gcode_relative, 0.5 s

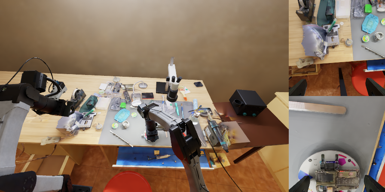R 344 -83 31, -1 -16 -99, -98 -18 4, 85. L 276 358 304, 45 0 -89, 0 -100 0, 92. Camera -73 -43 798, 70 4 -71, 9 -100 3

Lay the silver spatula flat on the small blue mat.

T1 G91 G1 X0.0 Y0.3 Z1.5 A0.0 B0.0 C0.0 S85.7
